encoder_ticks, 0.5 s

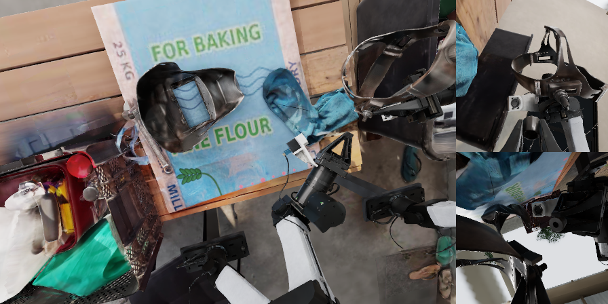R joints 2 115 89 -72 -72 104, 355 -135 181, -8 95 -30, -93 4 36, 10. L joints -58 115 40 73 -15 -111, 298 -84 137, 73 -68 -2, 25 25 94, 19. Camera 432 235 623, -19 -6 -98, -23 -97 10
2074,3360,3063,1231,1229,3231,10,1386,3357,2507,2884,1878,781,19

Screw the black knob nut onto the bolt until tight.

2084,3357,3061,1239,1230,3233,0,1393,3338,2526,2907,1865,772,8
